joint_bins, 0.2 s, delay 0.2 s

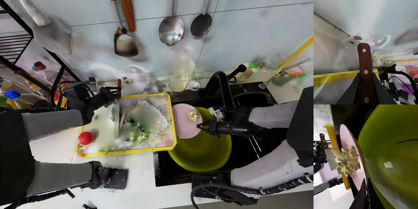R joints -24 112 42 -36 -54 -19, 247 -191 -19, 18 81 -56, -13 -55 -83, 5. L joints 17 91 30 27 44 -42, 377 226 86, 78 -49 -39, 9 -53 84, 27. Camera 66 -9 551, 46 7 -88, 7 -100 -4

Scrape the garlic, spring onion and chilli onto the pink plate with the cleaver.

128 128 128 128 128 128 0 115 129 125 138 118 118 8
